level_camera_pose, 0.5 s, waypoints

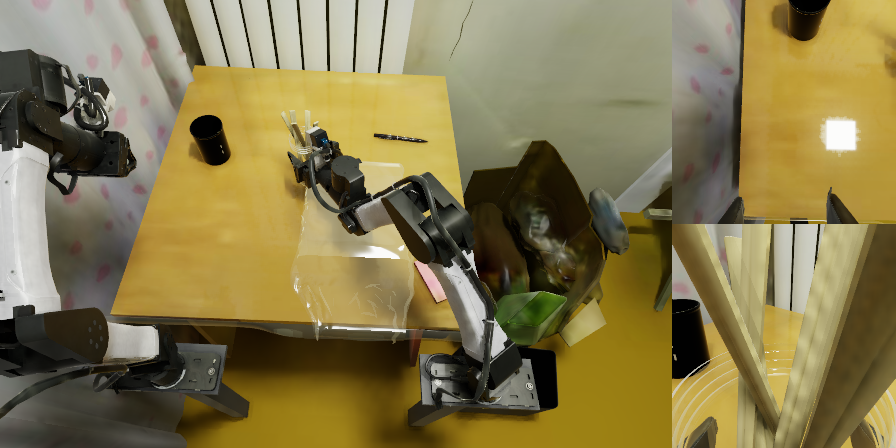R -75 743 658, -56 3 83, 83 -2 56, 76. L -371 532 439, 0 87 49, 100 1 -2, 44. Camera 841, 0 86 51, 100 0 0
R481686415444503583583498556076 L407633360500587549600501498044

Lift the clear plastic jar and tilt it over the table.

R485677407458529586587484547058
